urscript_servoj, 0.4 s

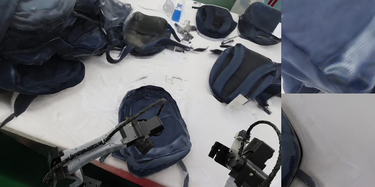R joints -26 77 98 -83 -7 -11, 260 -334 321, 48 -10 -87, -23 -97 -2, 93. L joints -47 92 96 -79 -6 -15, 240 0 239, 25 -11 -96, -52 -86 -4, 85. Camera 2 1 1014, 51 7 -86, 28 -95 9
servoj([-0.4528, 1.3356, 1.7083, -1.4455, -0.1222, -0.1886]) # right
rq_move(0) # right
servoj([-0.8160, 1.6101, 1.6794, -1.3868, -0.1084, -0.2574]) # left
rq_move(22) # left

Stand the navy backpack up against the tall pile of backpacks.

servoj([-0.4808, 1.3356, 1.7083, -1.4461, -0.1243, -0.1924]) # right
servoj([-0.9190, 1.7667, 1.7808, -1.3347, -0.0993, -0.2572]) # left
rq_move(25) # left
